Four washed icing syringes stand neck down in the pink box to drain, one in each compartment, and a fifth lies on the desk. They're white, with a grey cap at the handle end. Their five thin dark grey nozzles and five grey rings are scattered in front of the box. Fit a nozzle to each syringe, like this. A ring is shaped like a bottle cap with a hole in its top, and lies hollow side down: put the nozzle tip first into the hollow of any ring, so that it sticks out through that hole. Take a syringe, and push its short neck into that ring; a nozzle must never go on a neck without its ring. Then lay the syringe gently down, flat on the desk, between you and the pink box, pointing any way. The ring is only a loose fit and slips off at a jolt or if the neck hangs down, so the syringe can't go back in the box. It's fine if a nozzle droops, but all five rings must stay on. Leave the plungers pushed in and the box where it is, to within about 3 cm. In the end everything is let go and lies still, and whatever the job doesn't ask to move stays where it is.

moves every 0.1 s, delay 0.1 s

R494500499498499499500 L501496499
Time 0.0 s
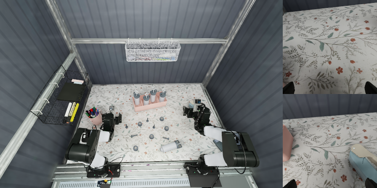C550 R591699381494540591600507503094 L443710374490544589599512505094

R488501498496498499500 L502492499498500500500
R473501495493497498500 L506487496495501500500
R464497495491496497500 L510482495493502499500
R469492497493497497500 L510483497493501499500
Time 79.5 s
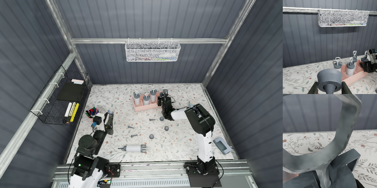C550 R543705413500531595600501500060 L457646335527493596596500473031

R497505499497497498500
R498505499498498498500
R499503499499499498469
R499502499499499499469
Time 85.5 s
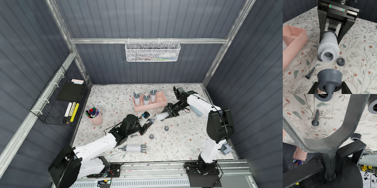C550 R537694358429569483542522412043 L514683341577540550555500416031

R497493490 L504495499
R498492493 L503497499
R499494495
R501498497
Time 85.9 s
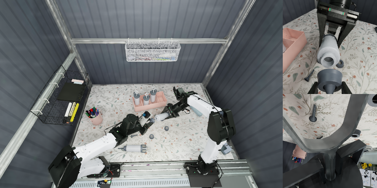C550 R536692356428567483542522412043 L515681341578539549554500416031

R501501498
R501502499
R501502500
hold
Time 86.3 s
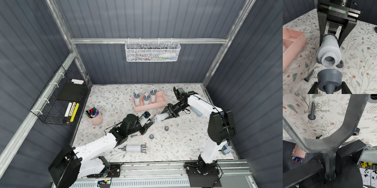C550 R536692355428567482542521411043 L515681341578539549554500416031

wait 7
R498500499
R496499498
R493498496
R489495494
R487494493
R486492494
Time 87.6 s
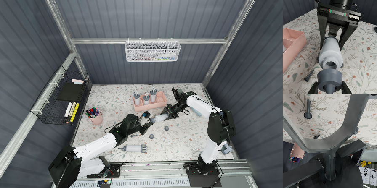C550 R534692354429567480542519411043 L515681341578539549553500416031

R489492497503501501490
R491492500503502501490
R494495499
R495496499
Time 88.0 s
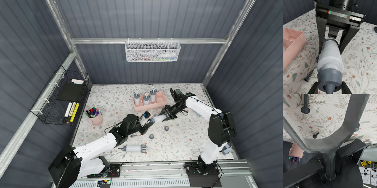C550 R531692352429567480542519411043 L515681341578539549553500415031

R495496499
R494497500503500501490
R494497500503500501490
R493498499503500501490
